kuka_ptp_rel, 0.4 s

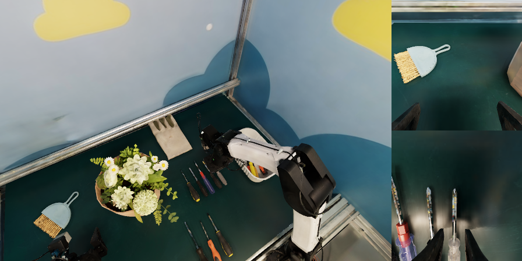R joints 10 116 81 -47 1 10, 399 -241 23, 12 0 -99, -1 -100 0, 28. L joints 0 88 22 42 3 -1, 381 295 74, 90 -6 -43, -5 -100 3, 92. Camera 155 2 762, 50 -29 -82, -50 -87 1

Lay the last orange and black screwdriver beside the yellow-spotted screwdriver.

R: PTP_REL {A1 -6.54, A2 -8.21, A3 5.29, A4 -13.60, A5 -0.75, A6 -4.09}
R: GRIP(22.2)
